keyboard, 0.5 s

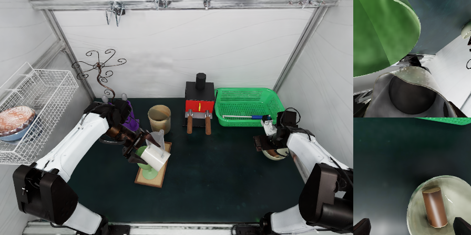R 411 693 429, 11 89 43, 99 -16 6, 93. L -99 565 310, 73 65 -21, 60 -46 66, 73. Camera 792, -1 76 65, 100 1 0

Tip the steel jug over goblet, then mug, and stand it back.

L> x41
